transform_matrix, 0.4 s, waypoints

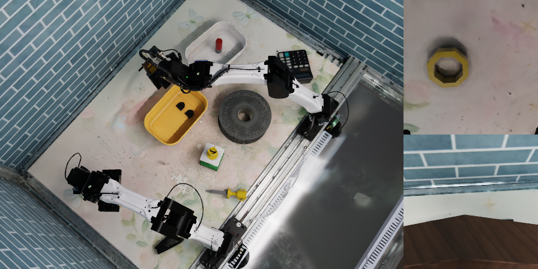R 574 -36 158, 81 -6 -58, -6 -100 3, 84. L 409 399 107, 6 -6 -100, 61 -79 8, 93. Camera 72 344 1417, 17 -21 -96, -79 -62 0
right matrix: 0.579 -0.061 0.813 0.574 -0.015 -0.998 -0.064 -0.036 0.816 0.025 -0.578 0.158; gripper: 0.084
left matrix: 0.794 0.605 0.055 0.409 0.608 -0.792 -0.063 0.399 0.005 0.083 -0.996 0.107; gripper: 0.093

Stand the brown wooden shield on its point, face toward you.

right matrix: 0.637 -0.118 0.761 0.589 -0.076 -0.993 -0.091 -0.052 0.767 0.001 -0.642 0.107; gripper: 0.042
left matrix: 0.790 0.613 -0.002 0.405 0.613 -0.790 -0.007 0.424 -0.006 0.004 -1.000 0.089; gripper: 0.094
